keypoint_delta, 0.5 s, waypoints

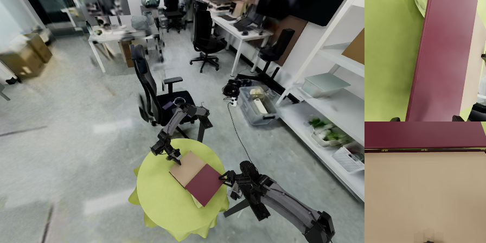R -20 932 398, 60 49 -63, -72 0 -69, 0. L 249 911 280, -79 60 13, -55 -78 29, 44. Camera 985, 0 77 64, 100 0 0

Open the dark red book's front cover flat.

R500501500500504502500504502 L501511507504497525509506527
